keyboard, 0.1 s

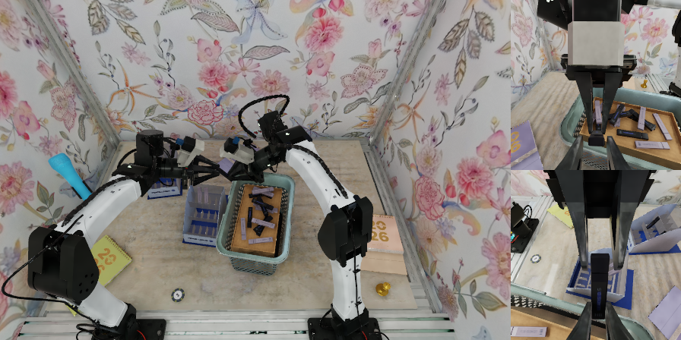R -74 623 485, -83 56 -8, -8 2 100, 13. L -119 593 483, 98 19 10, 10 -2 -99, 22. Camera 884, -1 78 63, 100 1 0

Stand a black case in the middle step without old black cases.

R> x6 L> x15
